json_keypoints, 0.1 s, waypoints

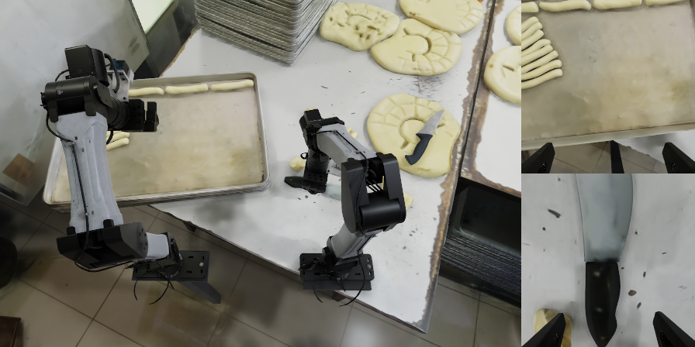R 246 -181 62, -4 -6 -100, -98 21 3, 77. L 274 274 316, 47 0 -88, 1 -100 1, 94. Camera -174 -36 925, 46 2 -89, 1 -100 -1
{"right": {"points": [250.4, -174.5, 181.4, 293.2, -191.4, 60.4, 198.5, -171.3, 62.9]}, "left": {"points": [218.0, 274.3, 422.1, 274.3, 216.7, 316.4, 273.5, 330.9, 315.4]}}

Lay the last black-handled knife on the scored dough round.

{"right": {"points": [252.9, -175.9, 150.4, 298.7, -192.1, 30.4, 203.8, -172.1, 30.7]}, "left": {"points": [218.0, 274.3, 422.1, 274.4, 216.5, 316.5, 273.5, 331.0, 315.5]}}
